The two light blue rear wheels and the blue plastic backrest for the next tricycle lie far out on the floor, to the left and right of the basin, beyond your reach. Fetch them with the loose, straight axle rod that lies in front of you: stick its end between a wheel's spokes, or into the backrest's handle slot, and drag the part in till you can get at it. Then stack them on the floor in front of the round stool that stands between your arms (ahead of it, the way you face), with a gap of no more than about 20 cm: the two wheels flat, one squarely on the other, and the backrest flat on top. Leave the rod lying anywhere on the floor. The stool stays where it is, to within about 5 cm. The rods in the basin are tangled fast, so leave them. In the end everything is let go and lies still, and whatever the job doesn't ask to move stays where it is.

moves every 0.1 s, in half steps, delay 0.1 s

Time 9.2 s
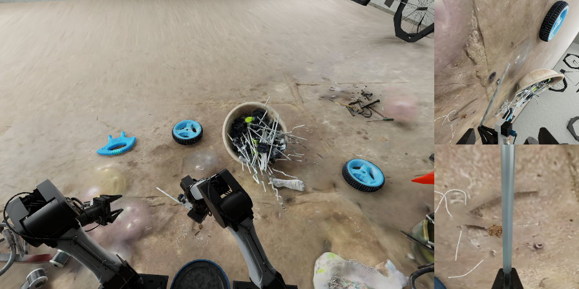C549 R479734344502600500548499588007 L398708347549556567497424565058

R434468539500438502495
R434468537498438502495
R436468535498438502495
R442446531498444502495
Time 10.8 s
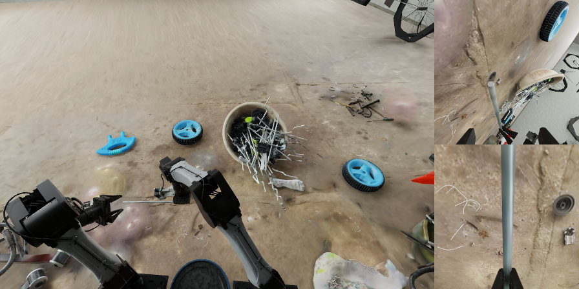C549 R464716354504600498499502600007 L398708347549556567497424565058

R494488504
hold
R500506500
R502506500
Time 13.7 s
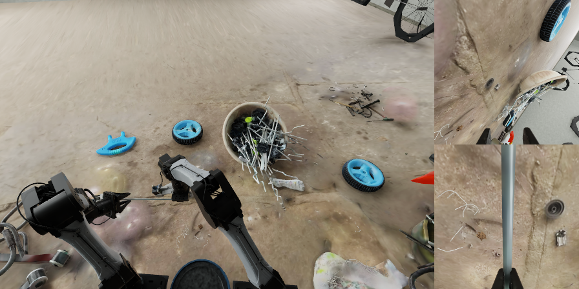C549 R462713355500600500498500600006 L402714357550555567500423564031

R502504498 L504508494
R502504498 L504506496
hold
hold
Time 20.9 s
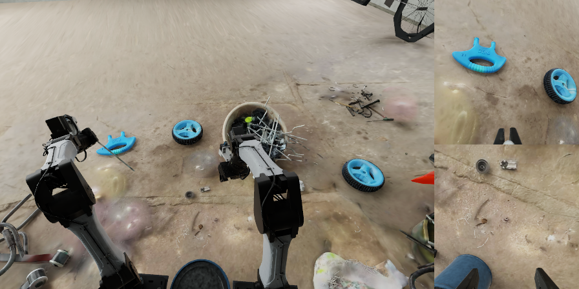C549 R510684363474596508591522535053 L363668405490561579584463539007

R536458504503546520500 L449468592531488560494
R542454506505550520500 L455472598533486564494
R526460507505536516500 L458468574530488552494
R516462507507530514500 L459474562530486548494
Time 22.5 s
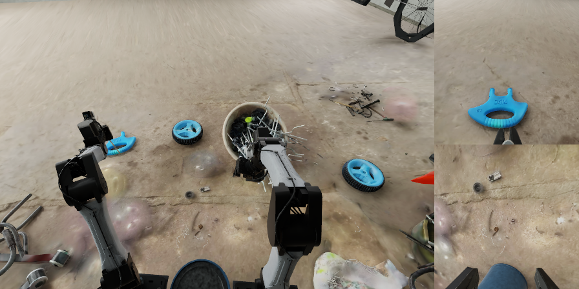C549 R522678361466592518593536492053 L359675427464532588592495539007

R500476510510504502500 L482480507513490515494
R500478510508504502500 L482480505513490513494
R500478510508504502500 L482482505511490513494
R500478510508502502500 L484482505511490513494
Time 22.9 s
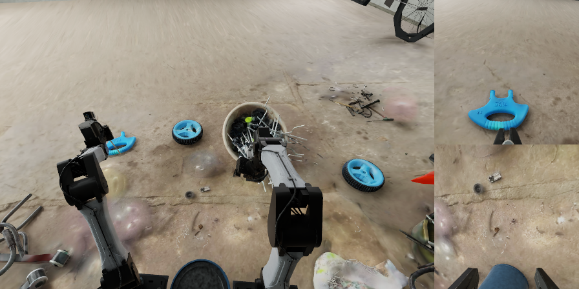C549 R522678361466592518593536491053 L359675427463530588592496540007

R500478510510502502500 L486484505511492511494
R500482508508502502500 L490484506510494508494
R500488506 L496484504508498506494
R500498504 L498486504506500504494
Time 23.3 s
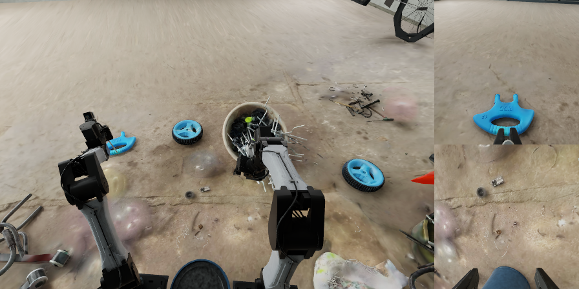C549 R522675362465591522592538492053 L357675428459526587590499543007

L500490502
L500496502
hold
hold
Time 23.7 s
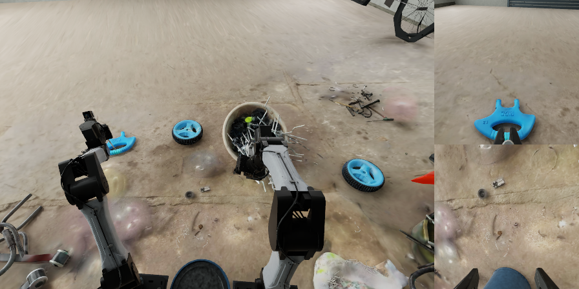C549 R522675362465591522592538491053 L357673428458523588590499543007

hold
L491516524502500500495
L480528545506500502494
L469542563508500502494
L469544567510500502494
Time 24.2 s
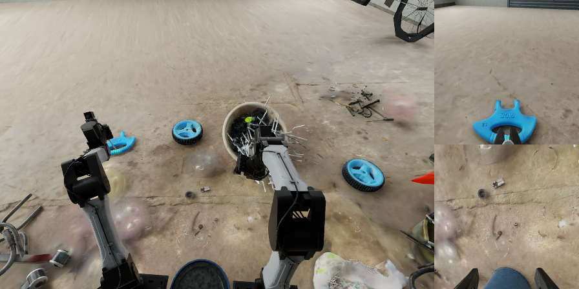C549 R522675362465591522592538491053 L355678432458522588590499543007

L480516545508500502495
L484512531506500502494
L489514525
L487530527
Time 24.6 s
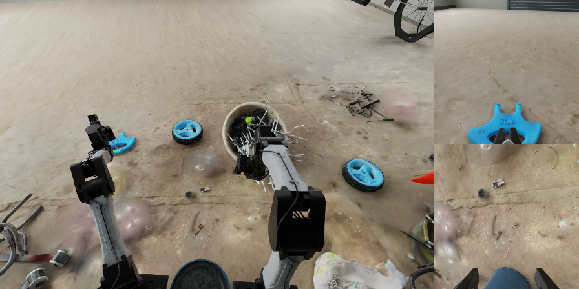C549 R522675362465591522592538491053 L351685440458518589590499543007

L491550522
L493546516
L493530514
L500510496496500498494
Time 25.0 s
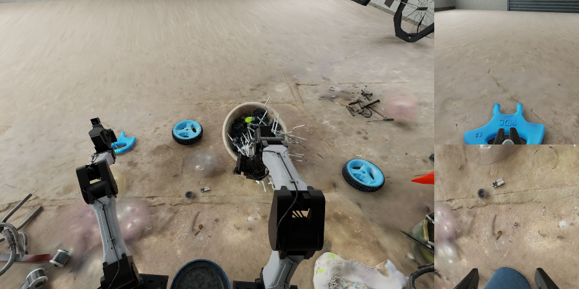C549 R522675362465591522592538491053 L349693443458517589590499543007

L507508476488500493494
L517504447481500489494
L524500425473498485494
L528496411467498482494
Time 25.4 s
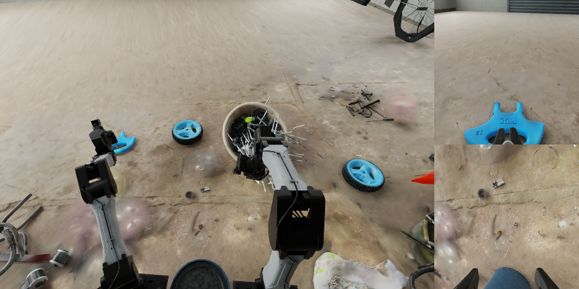C549 R522675362465591522592538491053 L351693439458519589590499543007

L519498437475498487494
L519500435477498487494
L522502427479498487494
L527500407475496487494
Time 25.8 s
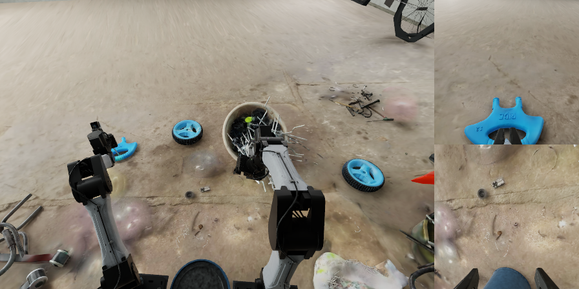C549 R522675362465591522592538491053 L356692429459529586590499543007

L518502423477496487494
L516502421479496489494
L516502415479496489494
L521504399479496487494
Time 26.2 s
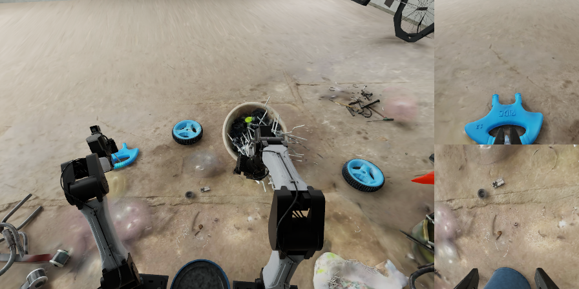C549 R522675362465591522592538491053 L361691418460536584590499543007

L512504416481496489494
L512504416483494489494
L516506413483494489494
L523506397481494489494
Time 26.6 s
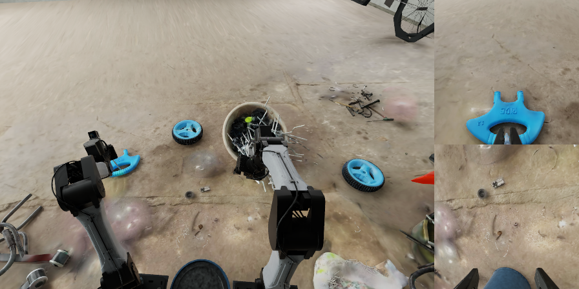C549 R522675362465591522592538491054 L364691407460542582590499544007

L516506415483494489494
L516506415482494491494
L518508411484494491494
L525508397483494489494
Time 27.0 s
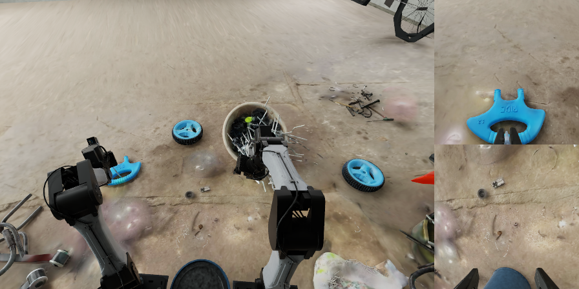C549 R522675362465591522592538491054 L368690396460547579589499545007

L516508415484494491494
L516508415486494491494
L520508411486494491495
L527510397486494491494
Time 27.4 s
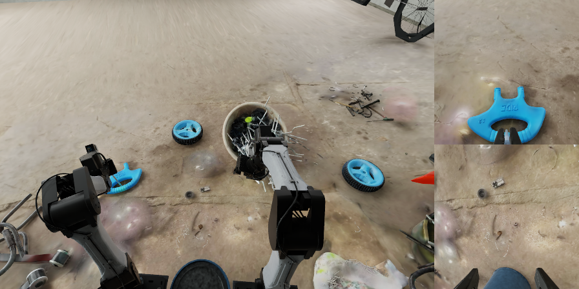C549 R522675362465591522592538491054 L373690382460550576588499547007

L520508415488494491495
L520508421488494493494
L520510419490494494495
L520508425490494494495
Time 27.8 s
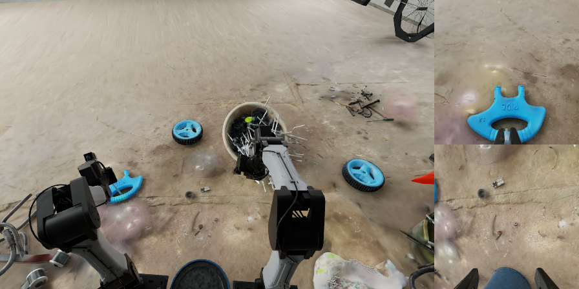C549 R522675362465591522592538491054 L376690373459553575588499548007

L515506437492494496495
L510496452494496498495
L510486456498496498494
L516448453508498504495
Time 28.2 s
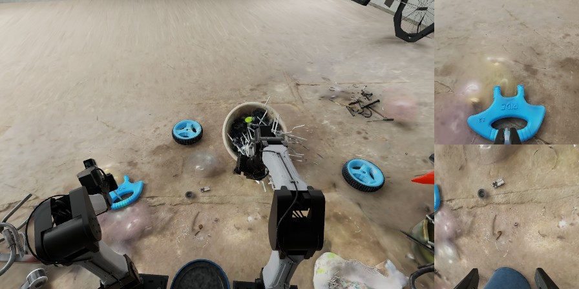C549 R522675362465591522592538491054 L379690365459553574587499549007

L523416449516498509495
L524392491518504509495
L522386537516510509495
L521418571508512504495
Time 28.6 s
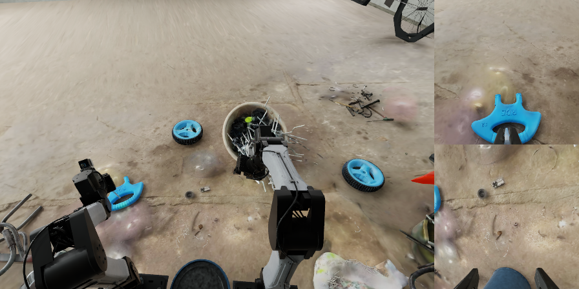C549 R522675362465591522592538491054 L382677361457545578587499549007

L524442581504514502495
L520466579500514500495
L511486553498508498495
L515484555500508498495
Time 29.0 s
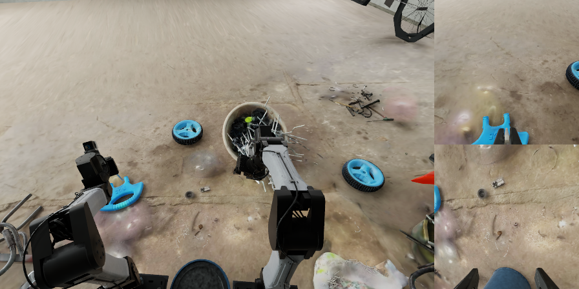C549 R522675362465591522592538491054 L385667375463540584591499541007

L521478563502510500495
L528470581504512500495
L521472563504510500495
L523472561504508500495
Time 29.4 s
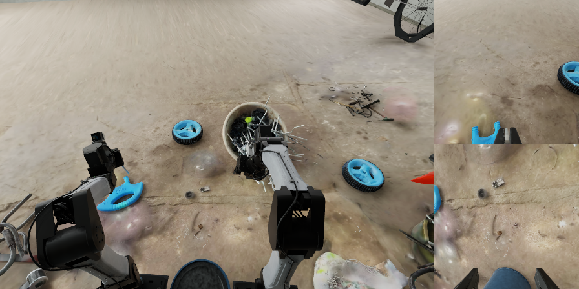C549 R522675362465591522592538491054 L389666386468540586594499535006

L525476563504510500495
L532476578506512500495
L529478561504510500495
L531478560506510500495
